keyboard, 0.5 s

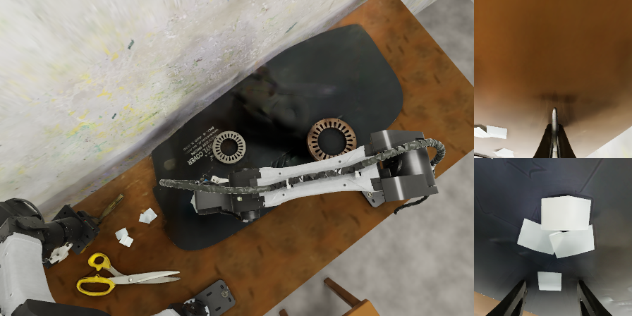R 23 749 31, 2 100 0, 34 -1 94, 52. L -358 751 -31, 15 98 15, -74 1 68, 6. Camera 764, 0 98 18, 100 0 0

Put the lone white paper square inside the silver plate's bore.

R> f2 w1 L> r11 z22
